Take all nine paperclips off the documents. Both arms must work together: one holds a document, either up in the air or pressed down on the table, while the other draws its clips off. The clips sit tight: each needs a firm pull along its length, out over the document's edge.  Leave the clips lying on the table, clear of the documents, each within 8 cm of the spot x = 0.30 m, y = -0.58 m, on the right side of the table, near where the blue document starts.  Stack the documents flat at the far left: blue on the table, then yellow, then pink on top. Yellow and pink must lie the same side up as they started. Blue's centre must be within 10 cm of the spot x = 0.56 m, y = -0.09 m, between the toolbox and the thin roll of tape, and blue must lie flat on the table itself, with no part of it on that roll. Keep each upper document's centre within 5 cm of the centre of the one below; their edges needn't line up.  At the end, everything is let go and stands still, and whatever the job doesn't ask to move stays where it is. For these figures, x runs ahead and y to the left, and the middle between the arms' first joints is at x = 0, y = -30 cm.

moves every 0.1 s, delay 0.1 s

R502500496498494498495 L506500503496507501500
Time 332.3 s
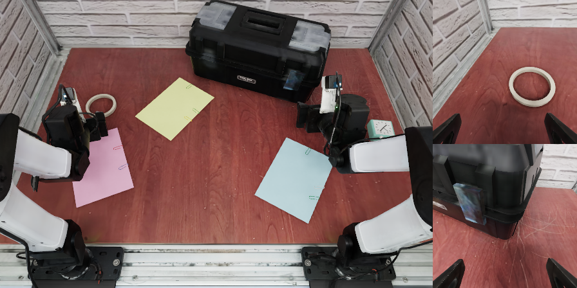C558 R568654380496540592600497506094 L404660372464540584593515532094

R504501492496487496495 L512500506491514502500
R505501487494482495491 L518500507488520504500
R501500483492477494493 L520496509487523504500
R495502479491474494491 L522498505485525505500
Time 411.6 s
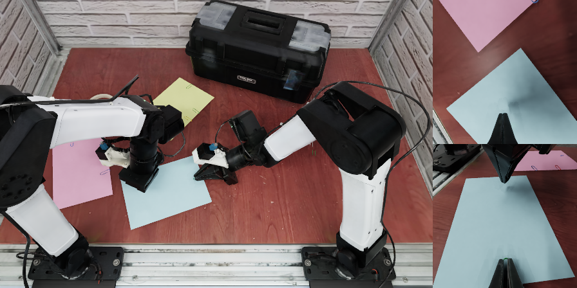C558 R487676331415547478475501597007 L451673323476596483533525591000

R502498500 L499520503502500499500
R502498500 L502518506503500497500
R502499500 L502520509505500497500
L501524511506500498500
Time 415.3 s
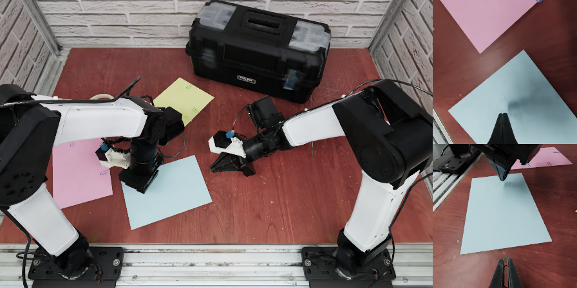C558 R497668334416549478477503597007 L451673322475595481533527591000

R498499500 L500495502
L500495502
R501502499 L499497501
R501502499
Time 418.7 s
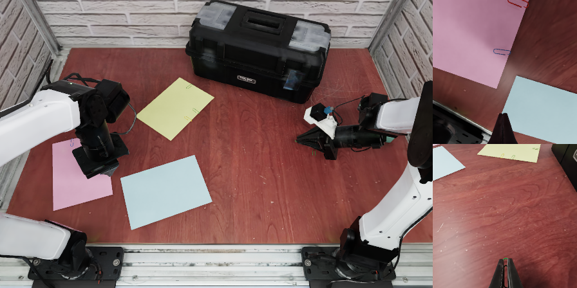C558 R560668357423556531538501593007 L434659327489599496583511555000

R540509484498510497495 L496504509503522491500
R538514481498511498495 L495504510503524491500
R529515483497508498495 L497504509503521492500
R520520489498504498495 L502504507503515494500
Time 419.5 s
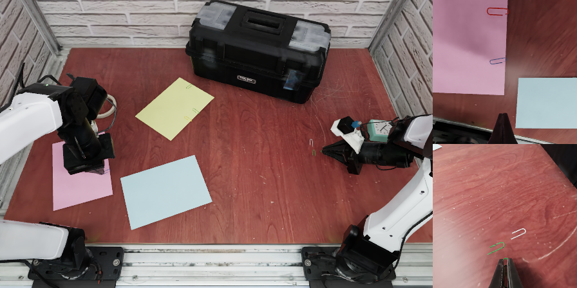C558 R575675352429558540551501586007 L430659328497600498595503532000

R503506498 L505504506502501497500
R503504497498500500509 L504503506
R502501497 L503503504
R494489502 L502502502
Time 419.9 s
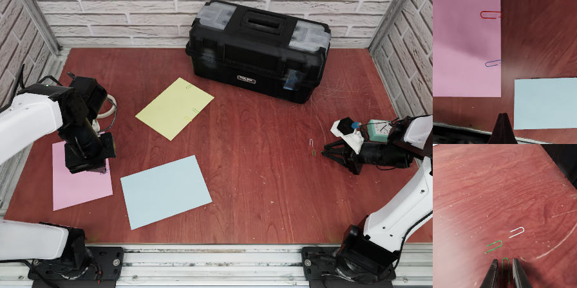C558 R576675352430558541550500586018 L431659330499600501595500531000

R486477506 L501502500
R487475508499501501500 L500502499
R483480516
R482491523498504503500
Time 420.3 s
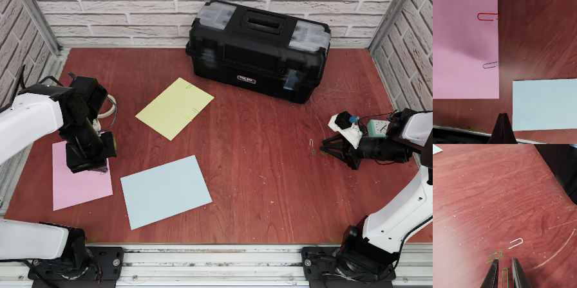C558 R571669355430558541550499587018 L432660330500600500595500531000

R478497529498504503500
R478498533500505503500
R477500534500506502500
R475502534500506502500
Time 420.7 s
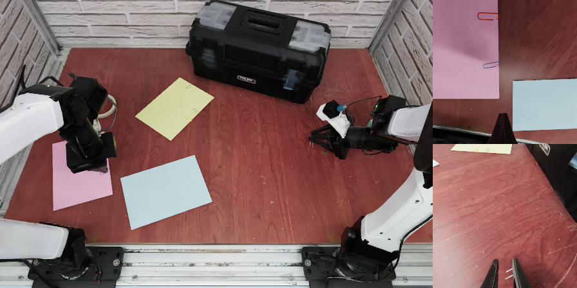C558 R564668362429557542551500586018 L432660330500600500595500531000

R471505533499506502500
R470506533499507502500
R481506525499506501500
R479504526500506501500
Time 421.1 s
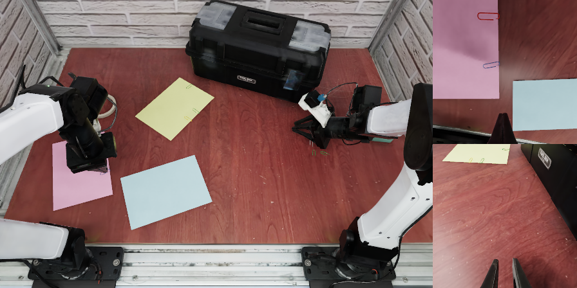C558 R552669370429556543553502585018 L432660330500600500595500531000

R476504527501506501500
R473503526501505501500
R469501527502505501500
R469499530503507501500
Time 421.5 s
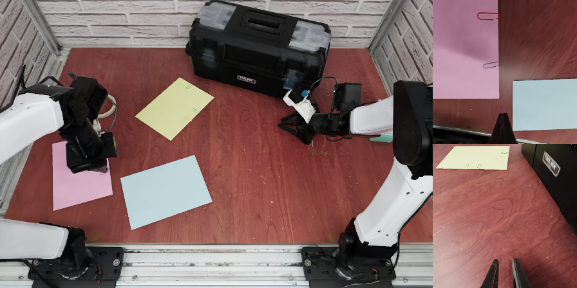C558 R544671374429556543554505584018 L432660330500600500595500531000

R465498532504506501500
R461497531505506501500
R461496530505507501500
R461495528505507501500
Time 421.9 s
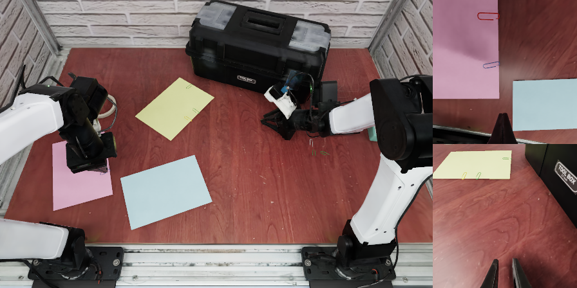C558 R531672378429555544555505583018 L432660330500600500595500531000

R460495526505507501504
R459495524506507502500
R459495522505507502500
R458495519505507502500
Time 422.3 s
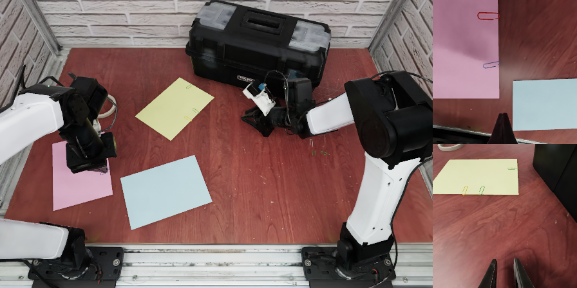C558 R515672381430555546557504582021 L432660330500600500595500531000

R457494518506508502500
R457494516506508502500
R457495513505507502500
R458495511505507503500
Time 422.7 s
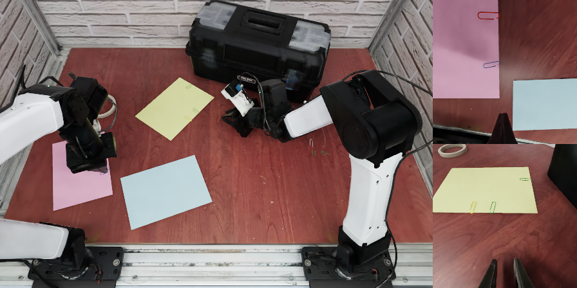C558 R501673381431554548558504581021 L432660330500600500595500531000

R460494510505507503500
R471494511505507503500
R476494511505507503500
R480493511505506503500
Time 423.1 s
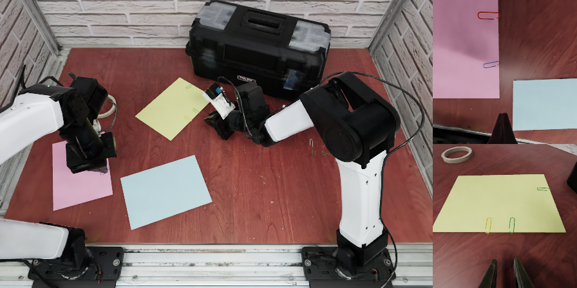C558 R492673379432554549560503580021 L432660330500600500595500531000

R479493509506505503500
R479493507505504503500
R481493508505504503500
R484493509505504503500
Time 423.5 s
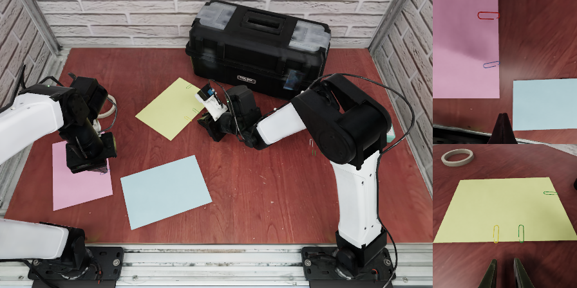C558 R487673378432554551562503579021 L432660330500600500595500531000

R486493510505504503500
R487494509505504503500
R486494508505503503500
R485493508505503503500
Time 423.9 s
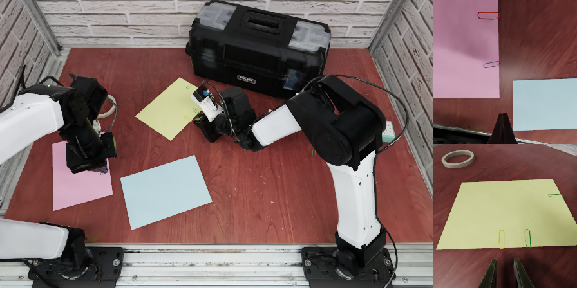C558 R484674378433554552563503578021 L432660330500600500595500531000

R488493509505503503500
R491492510505503503500
R493493511505502503500
R494493510505502503500
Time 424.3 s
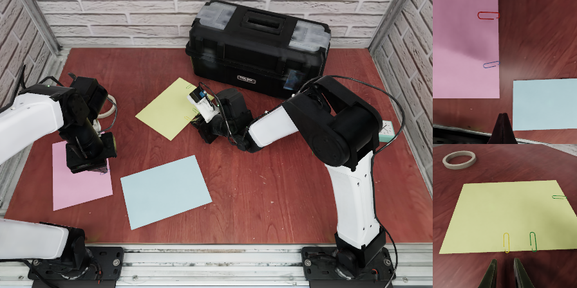C558 R483674377434553552563503578021 L432660330500600500595500531000

R494493510505502503500
R494493510505502503500
R494494509504502503500
R495495506503501502500
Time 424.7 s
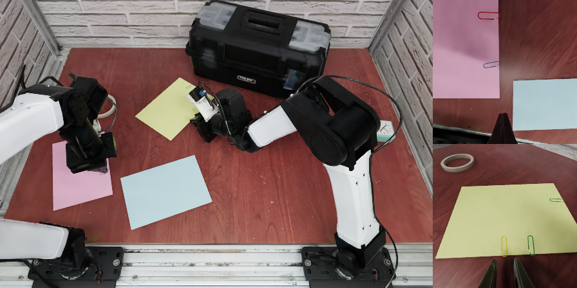C558 R482673379433551555564501577021 L432660330500600500595500531000

R497496503
R499498500
hold
hold
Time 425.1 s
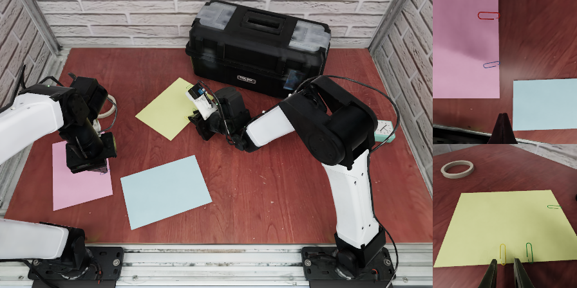C558 R481672380433549556564501577021 L432660330500600500595500531000

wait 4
R491502505499498499500
R481504511499496499500
R484508510499496499500
R493515502499497499500
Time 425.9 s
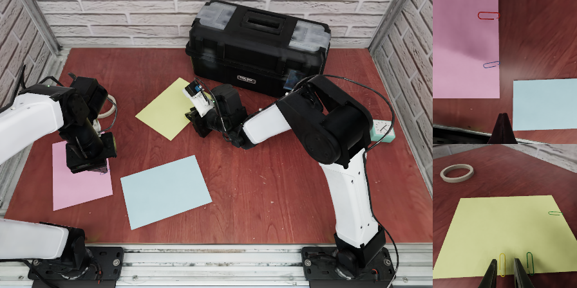C558 R477670384432547556564501577021 L432660330500600500595500531000

R501522494498497498500
R502523494498498498500
R504526492496498497500
R506527489495498495500
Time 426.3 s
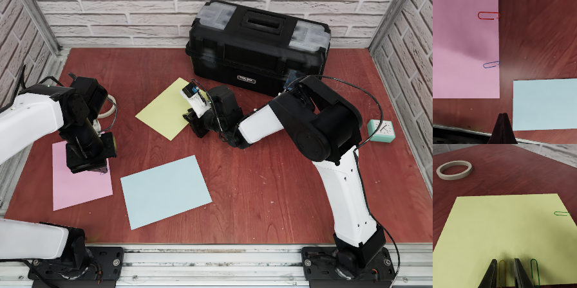C558 R477676384432549555563501577021 L431660330500600500595500531000

R508528487494498494495
R510533485492498493495
R510532485492498493492
R511532486492498493494
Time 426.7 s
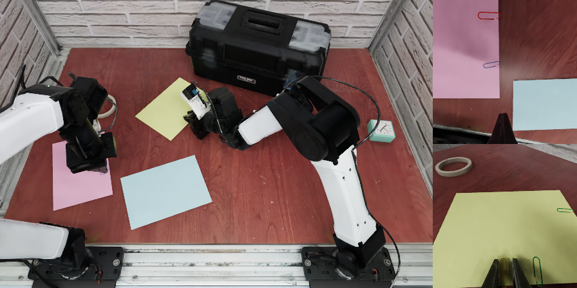C558 R477676384432549555563501578015 L431660330500600500595500531000

R510531486492498493494
R511531487492499493500
R511531487492499493500
R511530488493499493500
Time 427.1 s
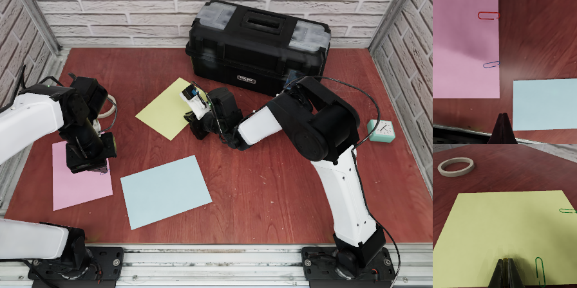C558 R476676383431549554562502578008 L431660330500600500595500531000

R511529489493499493493
R511527490493500493493
R506514495496500496495
R502501500500500499495
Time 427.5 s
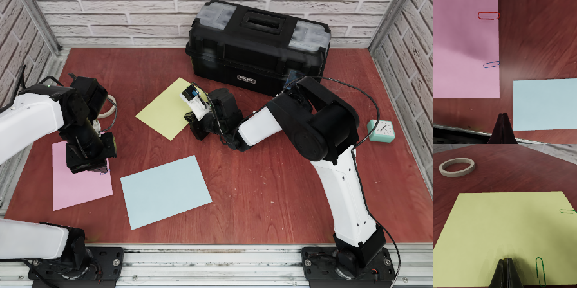C558 R476676383431548554562501579007 L431660330500600500595500531000

R502498500499500499495
R502495499
R502490499
R502483499
R502475500
R502468500
R501470501
R499473503
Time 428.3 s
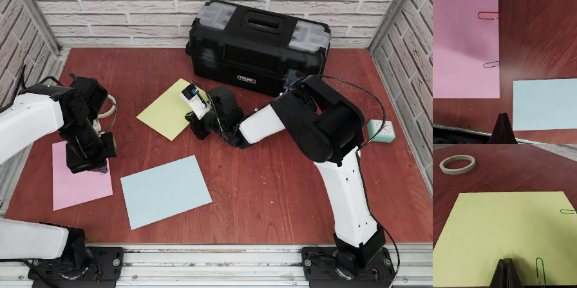C558 R477675382432552552562501579007 L431660330500600500595500531000

R498475504503500503495
R498475505503500503495
R497476505503500503495
R497475505503500503495
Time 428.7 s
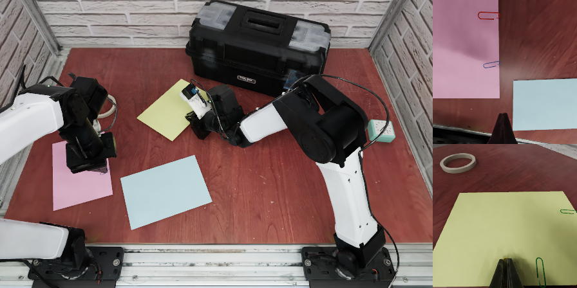C558 R478674381433553552561501579007 L431660330500600500595500531000

R497476505503500504495
R496478506504500504495
R495480507504500505495
R494482506504500505495
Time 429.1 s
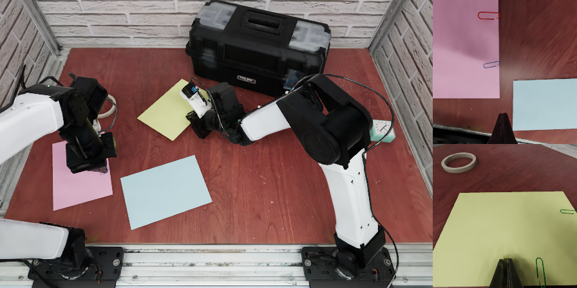C558 R478673381433554551561502579007 L431660330500600500595500531000

R494484506504500504495
R495486505504500504495
R497490504503500503495
R498494503502500502495
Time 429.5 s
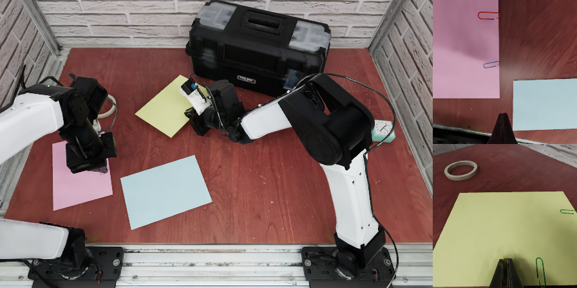C558 R477669382432551552561501579007 L431660330500600500595500531000

R499497501
hold
hold
hold
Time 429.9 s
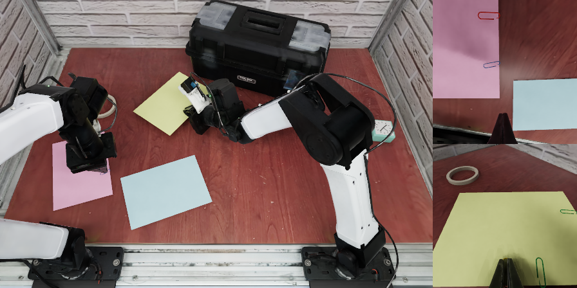C558 R476668382431550553561501579007 L431660330500600500595500531000

hold
R495494488500502500495
R490487476500503500495
R491488476500504499495
R488496469499506498495
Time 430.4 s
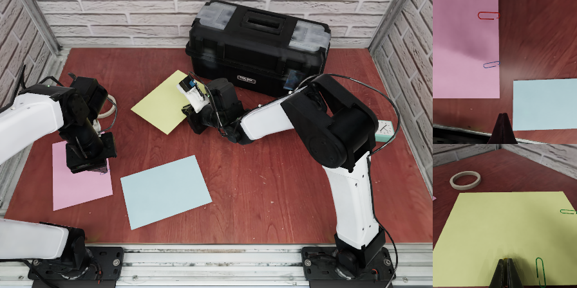C558 R473662378430547554561501579007 L431660330500600500595500531000

R489509467498510497495
R494518470497511496495
R494517466497512496495
R496511467498514497495
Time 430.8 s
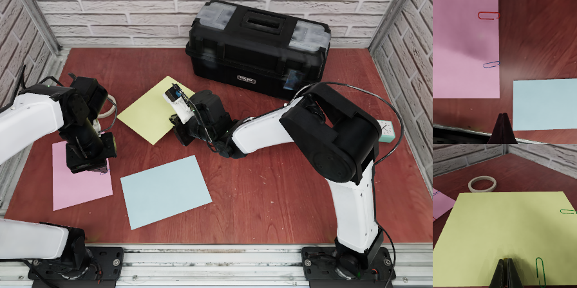C558 R467663367433548556565502576007 L431660330500600500595500531000

R499507473499513498495
R500506469500514498495
R503509468500515497495
R505510471500514497495
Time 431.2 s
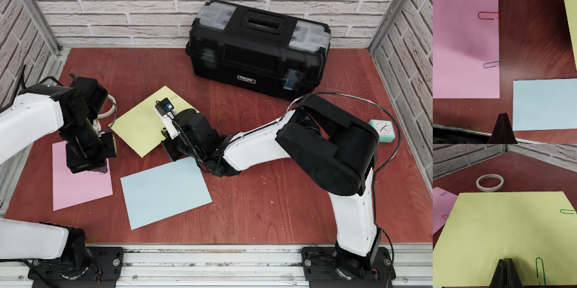C558 R463662357438548562572502570007 L431660330500600500595500531000

R506510468500514497495
R510511467499515497495
R512512471499514496495
R514513467499515495495
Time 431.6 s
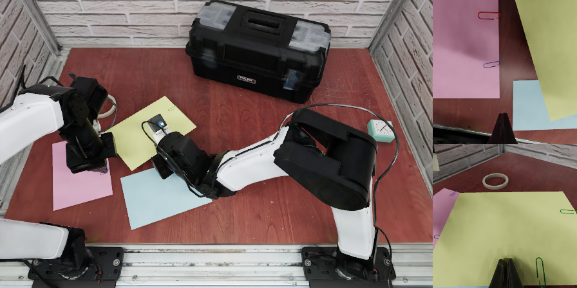C558 R460661345442546567577504564007 L431660330500600500595500531000

R517514466499516494495
R519515469500515494495
R521515466500515493495
R524515466500517493495
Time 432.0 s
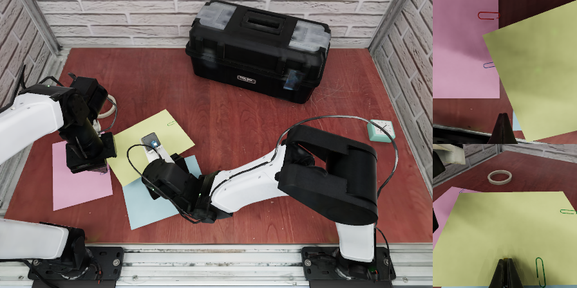C558 R459661333448547571582505557007 L431660330500600500595500531000

R524514469500516493495
R524511468501516493495 L513500506501500502500
R524508469502517494495 L527500512501499503500
R521505480503514495495 L525499513501499503500
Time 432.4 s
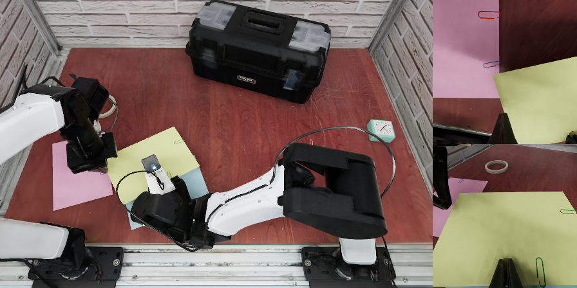C558 R462663321456549575588505548007 L434661329498600498595503530000

R523507481503514495495 L529496518504497503500
R527512483503515493495 L532494519505495503500
R524512488504513493495 L528495517505496503500
R520521486504509492495 L532498514504496503500
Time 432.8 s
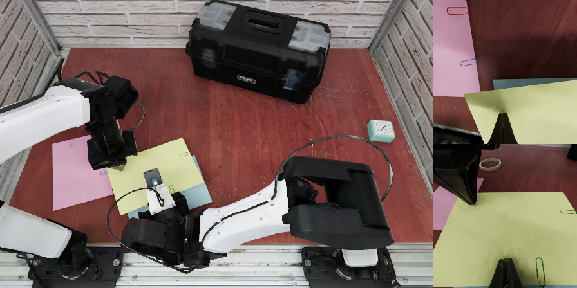C558 R463661313461549578591508540007 L445661332494600498596506529000

R519534488505507491495 L534499512504495503500
R518535492505506490495 L529499511504496503500
R516535496505504490495 L526507509504496501500
R515530501505504491495 L521515509503495501500
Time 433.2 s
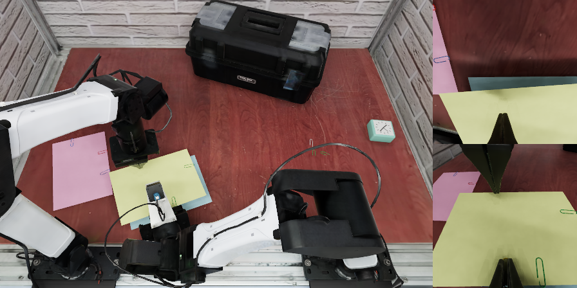C558 R465668309465550579593507537007 L454662334491600499595509530000

R514530504505504492495 L517524510503496501500
R513532504506503492495 L514530509503498500500
R513527504506503492495 L514522494504499499500
R514522504506502493495 L515515478503499499500
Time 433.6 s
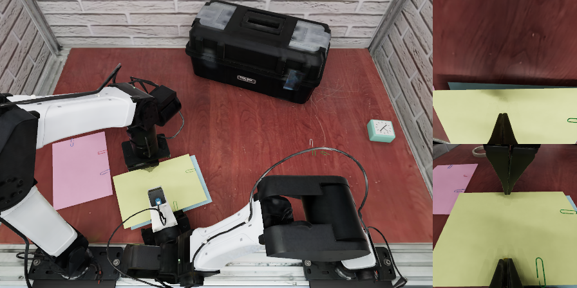C558 R464673309466550579593507536007 L457670334489599499594511533000

R515517503506502492495 L514506480503499499500
R515517503505502492495 L509503493504498498500
R517518503505502490495 L505502506505497497500
R517518503505502490495 L502508507504498497500
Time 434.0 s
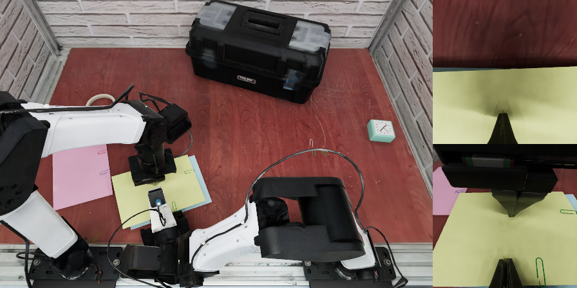C558 R464672309465549579593509536007 L460674328488599499594511532000

R518518503505502490495 L501512506503499498500
R517518503505502490495 L499514502501499499500
R517517503505502491495 L496517498499499500500
R514513502504502492495 L491522495497499503500
